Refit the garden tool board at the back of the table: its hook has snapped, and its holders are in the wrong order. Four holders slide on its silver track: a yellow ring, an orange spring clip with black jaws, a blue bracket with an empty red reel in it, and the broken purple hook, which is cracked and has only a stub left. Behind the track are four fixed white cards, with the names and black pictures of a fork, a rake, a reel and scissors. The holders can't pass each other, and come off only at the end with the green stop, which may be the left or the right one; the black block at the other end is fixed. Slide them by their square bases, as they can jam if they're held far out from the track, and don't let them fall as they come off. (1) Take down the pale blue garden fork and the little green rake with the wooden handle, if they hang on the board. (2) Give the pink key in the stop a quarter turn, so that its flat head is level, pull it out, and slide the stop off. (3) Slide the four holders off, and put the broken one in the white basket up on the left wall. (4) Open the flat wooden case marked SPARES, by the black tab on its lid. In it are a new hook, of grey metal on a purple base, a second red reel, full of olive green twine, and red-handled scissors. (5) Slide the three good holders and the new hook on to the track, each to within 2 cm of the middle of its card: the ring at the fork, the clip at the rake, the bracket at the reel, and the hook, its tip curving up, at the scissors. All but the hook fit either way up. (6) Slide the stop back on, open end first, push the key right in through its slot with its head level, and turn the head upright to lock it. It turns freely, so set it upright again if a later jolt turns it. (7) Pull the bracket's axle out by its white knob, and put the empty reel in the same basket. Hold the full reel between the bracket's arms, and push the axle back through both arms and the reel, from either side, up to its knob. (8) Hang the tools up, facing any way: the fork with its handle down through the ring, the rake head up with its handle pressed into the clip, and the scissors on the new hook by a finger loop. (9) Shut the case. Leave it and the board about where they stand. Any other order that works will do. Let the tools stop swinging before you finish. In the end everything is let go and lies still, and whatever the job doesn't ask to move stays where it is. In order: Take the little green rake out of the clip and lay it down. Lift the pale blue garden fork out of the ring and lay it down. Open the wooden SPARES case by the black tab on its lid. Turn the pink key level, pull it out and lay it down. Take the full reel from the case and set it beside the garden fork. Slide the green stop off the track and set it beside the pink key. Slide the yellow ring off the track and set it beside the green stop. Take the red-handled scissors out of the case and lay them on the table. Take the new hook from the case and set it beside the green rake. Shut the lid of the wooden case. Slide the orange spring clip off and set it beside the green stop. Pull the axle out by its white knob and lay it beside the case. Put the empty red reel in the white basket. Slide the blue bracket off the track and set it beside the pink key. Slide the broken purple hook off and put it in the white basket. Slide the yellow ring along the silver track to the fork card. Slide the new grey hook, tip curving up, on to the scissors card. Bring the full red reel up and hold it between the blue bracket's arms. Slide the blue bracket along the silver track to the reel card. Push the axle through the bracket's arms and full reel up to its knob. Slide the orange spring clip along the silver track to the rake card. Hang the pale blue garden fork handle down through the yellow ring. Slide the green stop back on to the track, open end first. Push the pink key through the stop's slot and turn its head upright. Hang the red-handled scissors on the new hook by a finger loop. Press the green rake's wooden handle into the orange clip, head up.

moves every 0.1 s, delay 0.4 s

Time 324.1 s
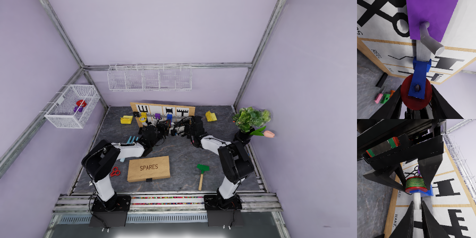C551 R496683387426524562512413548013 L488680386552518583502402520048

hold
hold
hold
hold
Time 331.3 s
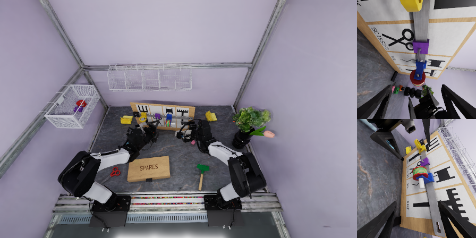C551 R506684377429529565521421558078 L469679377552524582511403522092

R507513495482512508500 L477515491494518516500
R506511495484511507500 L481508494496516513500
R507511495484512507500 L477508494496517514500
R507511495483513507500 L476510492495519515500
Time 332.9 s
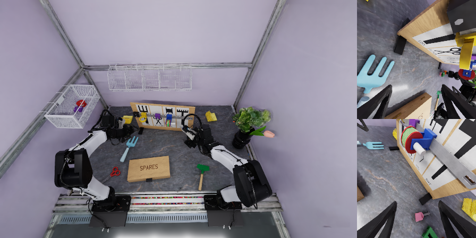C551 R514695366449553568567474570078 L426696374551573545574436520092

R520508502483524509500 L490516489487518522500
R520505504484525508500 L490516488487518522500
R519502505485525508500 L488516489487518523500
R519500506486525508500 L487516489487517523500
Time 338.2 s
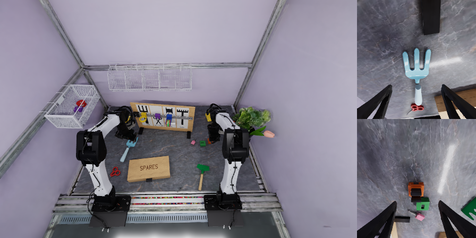C551 R551709378499600494497494400078 L409710369497600500597503475092

R500498501
R500498502
R500498502
R500498502
R500509502 L500508500
R500519502 L500516500
R500520502 L500516500
R500525501 L500517501
R500524502 L500517503
R500523502 L500519502500500499500
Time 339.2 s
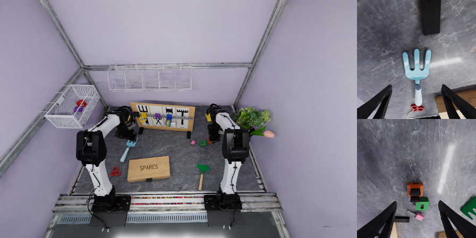C551 R551710378499600494497494400078 L409711369497600501597503475092

R500520501 L500518502
R500514501 L501517501
R500509501 L501516502
R500507500 L501516501
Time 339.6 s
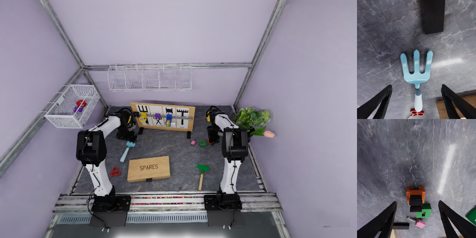C551 R551715378499600494497494400078 L409714369497600502597503475092

R500507499 L500517500
R499507498 L501517499
R499505499 L501515500
R499504499500500501494 L501512500
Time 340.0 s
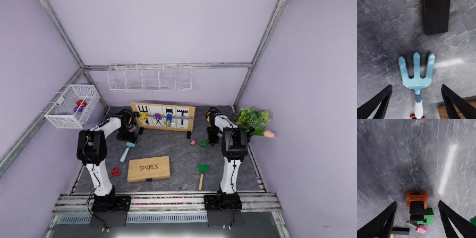C551 R551718378499600494497494400078 L409717369497600502597503475092

R499502500500500501494 L500509500
R499501500500500501488 L500508499
R499499500500500501488 L500508498
R500499500500500501488 L501508498
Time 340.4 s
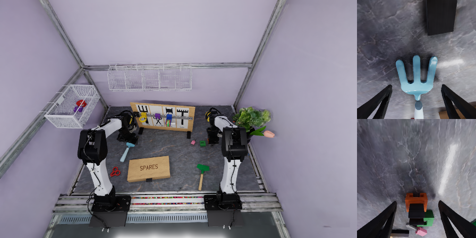C551 R551719378499600494497494400078 L409720370497600502597503475092

R500499500500500500488 L501507498
R500499500500500500488 L501504498
R500499500500500500488
R500499500500500500488
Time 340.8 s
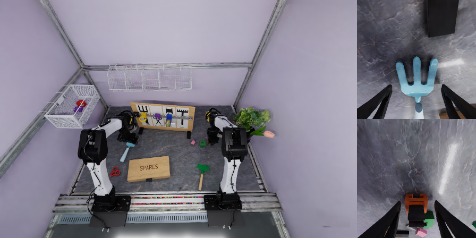C551 R551720378498600494497494400061 L409721370497600502597503475092

R500499500500500500488
R500499500500500500488
R500499500500500500488
R500499500500500500494
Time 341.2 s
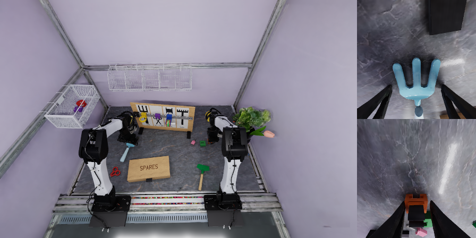C551 R551720378498600494496494400042 L409723370497600501597503475092

R500499500500500500494
R500499500500500500494 L500500500501500500494
R500499500500500500504 L500500500501500500494
L499499500501500501488
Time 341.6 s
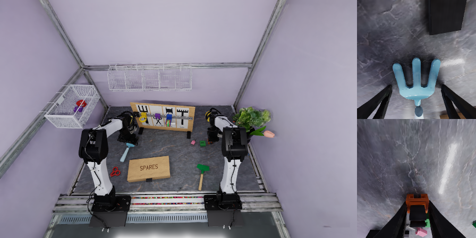C551 R551720378498600494496494400038 L409723370497600501597503475092

L499499500501500501488
L498499500500499501488
L498500500500499501488
L499499500500499501488
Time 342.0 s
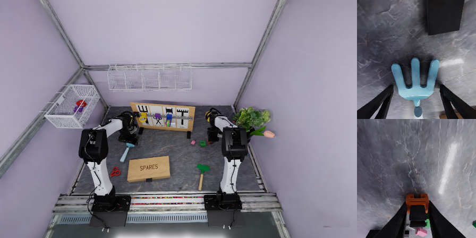C551 R551720378498600494496494400038 L410723369498600501597502475085

L499499500500500501488
L499500500500500501488
L499499500500500501494
L499499500500500500494
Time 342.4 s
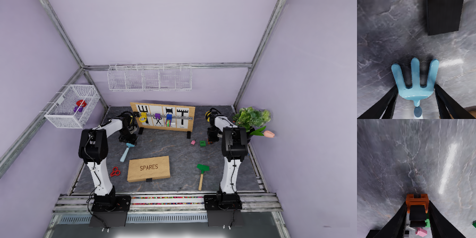C551 R551720378498600494496494400038 L410723370498600501597502475067

L498499500500500501494
L499499500500500500504
hold
hold
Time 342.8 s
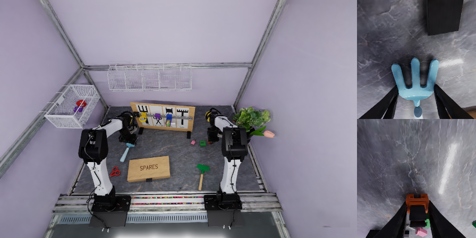C551 R551720378498600494496494400038 L410723370498600501597502475065

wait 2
R500489501 L500488500
R500477501 L500476500
R498465500504500500500 L500454499501500500500
R496457498507501499500 L502432503504500499500
R493464495513501499500 L505426503511499498500
R491474495518501499500 L507430498515499497500
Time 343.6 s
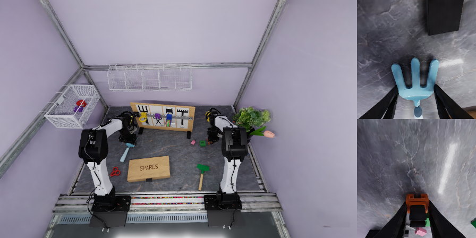C551 R551719378498600494496494400038 L410722369498600500597502475065

R490488495517501498500 L507449493513499497500
R489495501519501498500 L509457493514498496500
R489495508523502498500 L511461495516498495500
R491493509522502498500 L510465497516498495500
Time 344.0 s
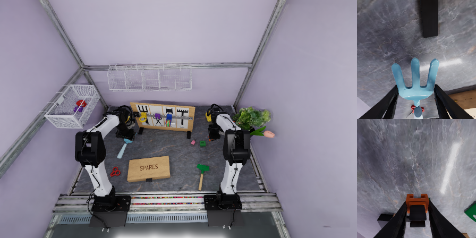C551 R551708378498600501496501400038 L410706370497600506597504475065

R490487513524503498500 L513458505520498494500
R489484517527503498500 L515454511523498494500
R491486515524503498500 L515461512520498494500
R490483515525503498500 L516458515521498493500
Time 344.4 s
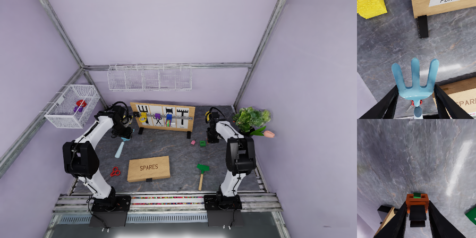C551 R547708373498599514496514401038 L411694366498598519597506476065

R489479518526503498500 L516456519523498493500
R490480516524503498500 L515460518521498494500
R489477516525503498500 L516456520523498494500
R489475517527504499500 L517452523524498493500
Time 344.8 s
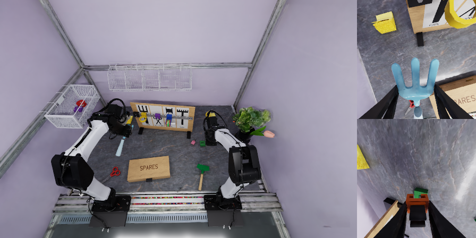C551 R543706373500595531495531405038 L414683367501593536597508479065

R490477515524504499500 L515456522522498494500
R489474516526504499500 L515452523524498494500
R488472517528504500500 L515447525526498494500
R490474514525504500500 L514448524525498494500
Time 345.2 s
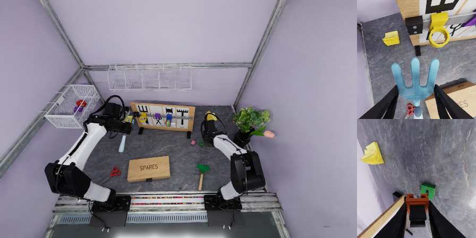C551 R539702374502588547496547412038 L418674370504586551598507480065

R490471515527504500500 L514444524526498493500
R490467517529505500500 L515441525528497493500
R490470514526504501500 L514443523526498493500
R489466515528504501500 L515440525529498493500
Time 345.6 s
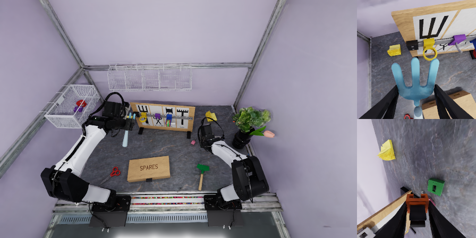C551 R535699375503579562496562422038 L422665375506577564598507482065

R489461516531505502500 L515438527531497492500
R492466513527504502500 L512446523527498493500
R492464513528504501500 L513449525528498492500
R492463514530504501500 L513450528531498492500
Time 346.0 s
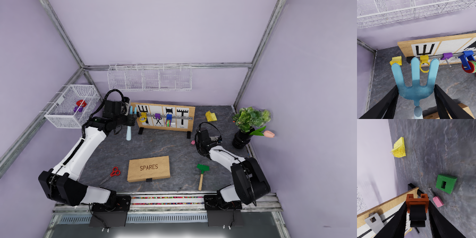C551 R531696376505566575497575434038 L427656380508564576598507484065

R489464514532504500500 L515451533534498492500
R489464512531504500500 L515452533534498492500
R493463510528504501500 L512455530530498492500
R495459509528503502500 L509463526527498493500
